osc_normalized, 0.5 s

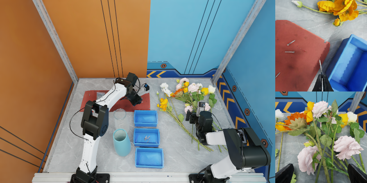R 380 -314 84, 90 -14 -41, -13 -99 6, 94. L 436 50 109, 16 -43 -89, -87 -48 7, 3. Camera -121 55 900, 63 1 -77, 0 -100 -1

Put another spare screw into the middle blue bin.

[0.000, 0.000, 0.000, 0.000, 0.000, 0.000, -1.00, -0.792, -0.204, 0.003, 0.288, 0.067, -0.293, 0.99]
